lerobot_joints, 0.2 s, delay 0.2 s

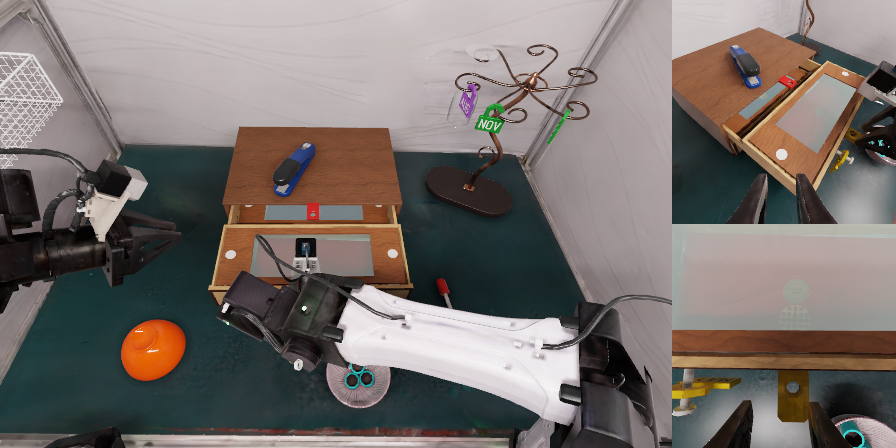R joints 68 103 83 -54 30 63, 224 27 135, 56 4 -83, 3 -100 -2, 39. L joints 13 63 56 -42 55 39, 288 227 256, 54 -72 -44, -78 -62 7, 20. Camera -20 -4 688, 61 -3 -79, 0 -100 3
{"right_j1.pos": 68.2, "right_j2.pos": 103.4, "right_j3.pos": 83.2, "right_j4.pos": -53.9, "right_j5.pos": 29.8, "right_j6.pos": 62.8, "right_grip.pos": 42, "left_j1.pos": 12.7, "left_j2.pos": 63.5, "left_j3.pos": 56.4, "left_j4.pos": -41.8, "left_j5.pos": 55.5, "left_j6.pos": 39.4, "left_grip.pos": 21}

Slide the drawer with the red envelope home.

{"right_j1.pos": 67.9, "right_j2.pos": 103.6, "right_j3.pos": 83.0, "right_j4.pos": -55.0, "right_j5.pos": 29.9, "right_j6.pos": 63.2, "right_grip.pos": 44, "left_j1.pos": 14.1, "left_j2.pos": 60.9, "left_j3.pos": 56.2, "left_j4.pos": -35.5, "left_j5.pos": 62.1, "left_j6.pos": 37.0, "left_grip.pos": 22}
